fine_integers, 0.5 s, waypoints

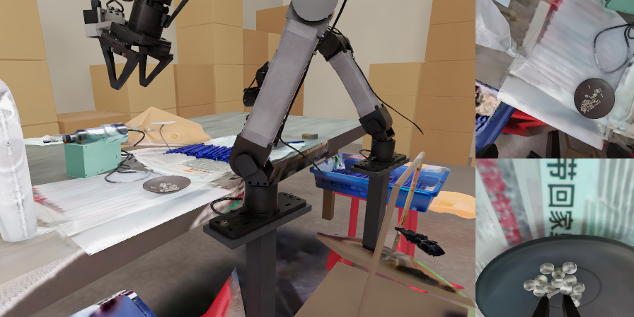R 369 -188 18, -11 -1 -99, 17 -98 -1, 13. L 199 391 261, 34 23 -91, 58 -82 1, 92. Camera -369 628 267, 73 -63 -27, -66 -75 -2
36886,-18767,1756,-31228,-2730,1802,1325,19894,39102,26106,-28197,-8977,-6152,9200

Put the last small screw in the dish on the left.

37273,-18845,1878,-31352,-2757,1646,1341,19893,39104,26118,-28186,-8967,-6170,9200
